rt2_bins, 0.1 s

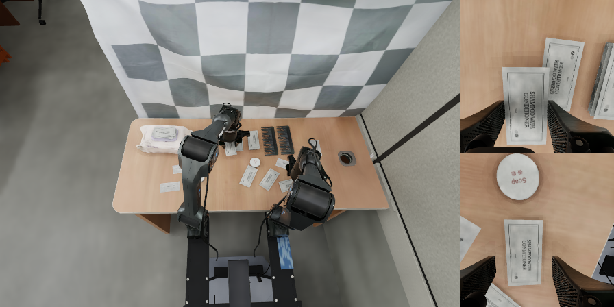R 158 -231 39, -2 0 -100, -97 -23 2, 61. L 332 28 42, 0 0 -100, 16 -99 0, 46. Camera -174 29 940, 46 0 -89, -1 -100 0

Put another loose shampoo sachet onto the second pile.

0 128 128 128 128 128 128 98 130 126 127 128 128 125 164
